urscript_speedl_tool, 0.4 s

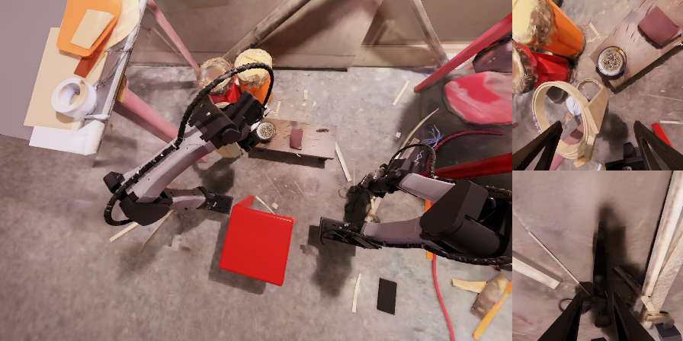R 445 794 63, 0 100 1, 81 0 -59, 40. L -96 517 255, 2 89 45, 60 34 -72, 93. Camera 730, -10 98 19, 99 11 0

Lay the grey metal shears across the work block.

speedl(in_tool([0.000, 0.000, 0.026, 0.00, 0.00, 0.00]), a=5) # right
rq_move(146) # right
speedl(in_tool([0.000, 0.000, 0.000, 0.00, 0.00, 0.00]), a=5) # left
rq_move(1) # left
